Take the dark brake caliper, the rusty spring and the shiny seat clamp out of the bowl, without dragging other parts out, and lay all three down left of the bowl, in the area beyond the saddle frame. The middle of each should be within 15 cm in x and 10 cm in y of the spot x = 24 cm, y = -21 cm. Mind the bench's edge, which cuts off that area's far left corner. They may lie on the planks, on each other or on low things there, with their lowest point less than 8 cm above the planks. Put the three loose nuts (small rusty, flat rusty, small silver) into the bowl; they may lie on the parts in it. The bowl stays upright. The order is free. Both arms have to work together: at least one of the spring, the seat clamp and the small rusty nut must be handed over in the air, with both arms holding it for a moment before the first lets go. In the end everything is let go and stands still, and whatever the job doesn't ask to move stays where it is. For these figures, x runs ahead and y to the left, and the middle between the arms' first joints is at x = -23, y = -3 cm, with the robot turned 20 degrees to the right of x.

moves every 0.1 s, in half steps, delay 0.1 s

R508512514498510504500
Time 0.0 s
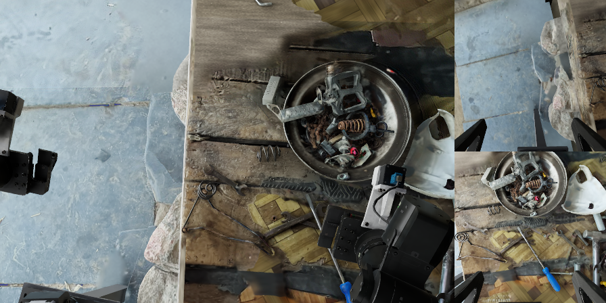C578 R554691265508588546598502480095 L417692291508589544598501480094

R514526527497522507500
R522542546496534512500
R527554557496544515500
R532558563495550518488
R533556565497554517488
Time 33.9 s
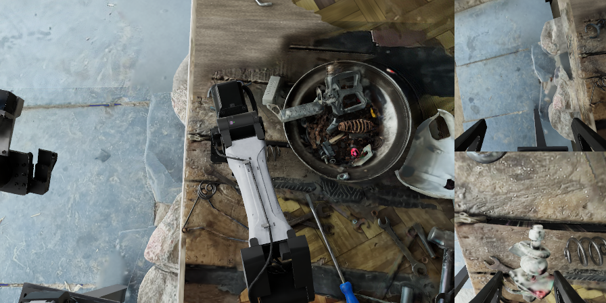C578 R504754304498600507600502500054 L417692291508589544598501480094

R490542500
R491540497
R489536495
R488534494
R488530494
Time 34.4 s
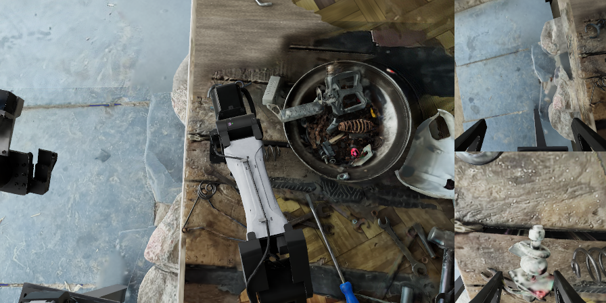C578 R503759305497600508600503498054 L417692291508589544598501480094

R491528494
R493526493
R494524492496500498514
R493524490496500498514
R495522489496500498513
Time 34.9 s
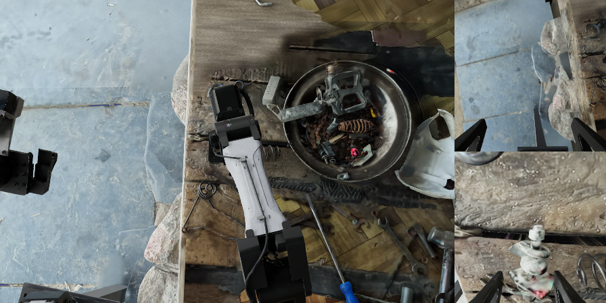C578 R503760306497600509600503498060 L417692291508589544598501480094

R495522489
R495520486493500497500
R495520486493500497500
R495520486493500497500
R495518489
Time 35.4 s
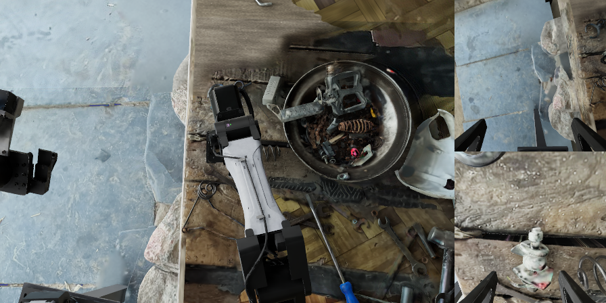C578 R502761306497600509600503499066 L417692291508589544598501480094

R497512492
R499506496
hold
hold
hold
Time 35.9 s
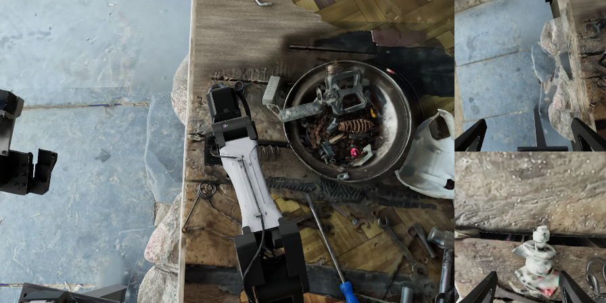C578 R501763304498600507600503498066 L417692291508589544598501480094

R503468498
R502438496
R528414481500510500500
R553392471504520499500
R573406458506528501491
R590426454506532501491
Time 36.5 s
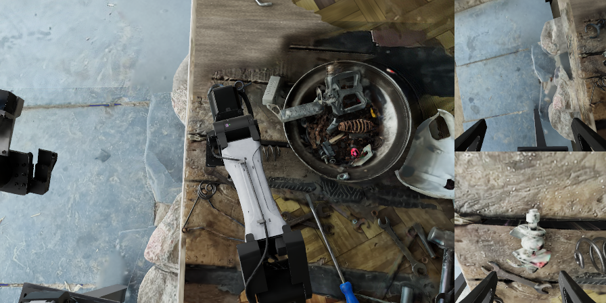C578 R504756301498600505600502494065 L417692291508589544598501480094

R595456451502534499494
R568474465502524499500
R563478468503522498490
R567474470508524497490
R582472467510528498495
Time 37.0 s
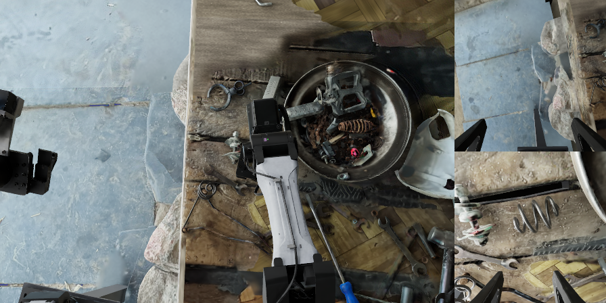C578 R519753292499600503597502476051 L417692291508589544598501480094

R569468481510524498500
R569472484512524496490
R571478480511524495490
R582482467509528496494
R568478479509524496500
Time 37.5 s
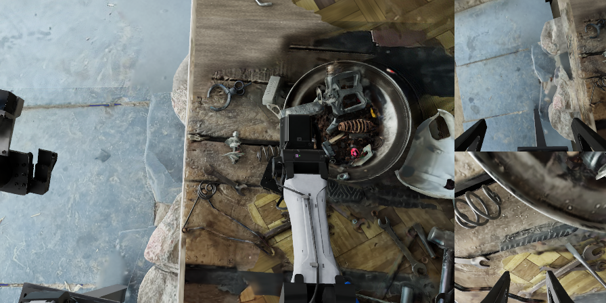C578 R532753285500600503592501461039 L417692291508589544598501480094

R571478482511524495491
R571482480511524495491
R582486467508526494495
R569482476508522494500
R568484479508522494500
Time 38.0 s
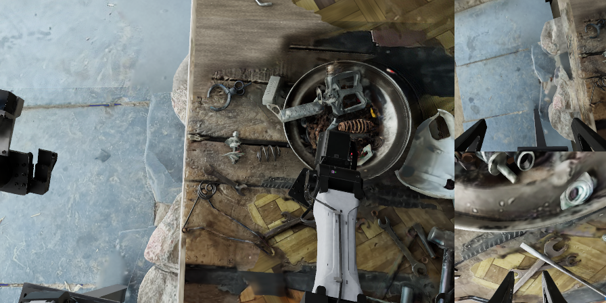C578 R546754278501600502583501445031 L417692291508589544598501480094

R572486477510522493500
R582492467508526494500
R570488475508522494500
R567492480510520493500
R562496481509518491500
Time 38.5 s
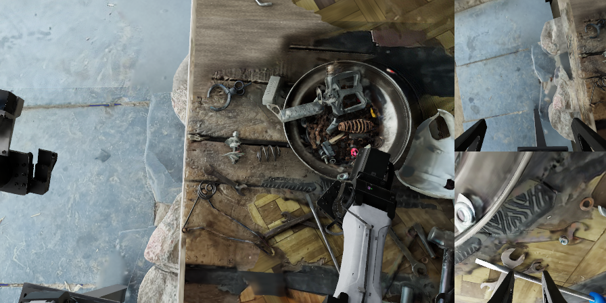C578 R559756272502600502573500431031 L417692291508589544598501480094

R563500478507518493500
R562498481507518493500
R546492492507510493500
R528502498505504494500
R518510502504502495500
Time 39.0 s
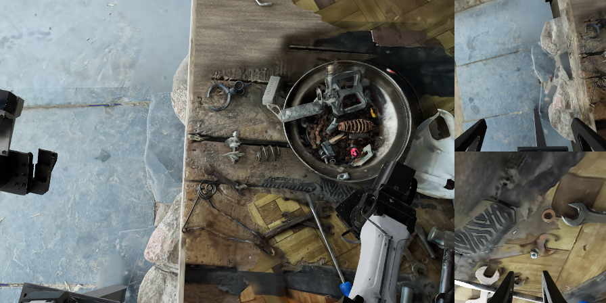C578 R568758268503600504564501423031 L417692291508589544598501480094

R514516500
R516516501
R514516500
R517514500
R516514499
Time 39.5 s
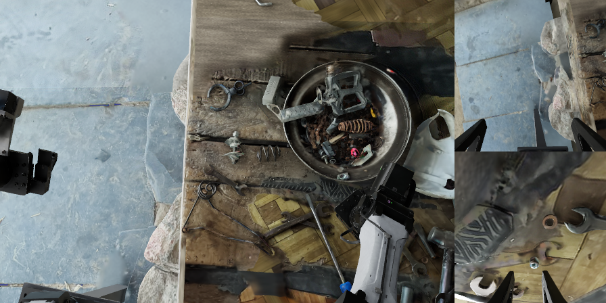C578 R568762268503600505564501423031 L417692291508589544598501480094

R516514499
R514508500
R513502501
R513498501
R512496499
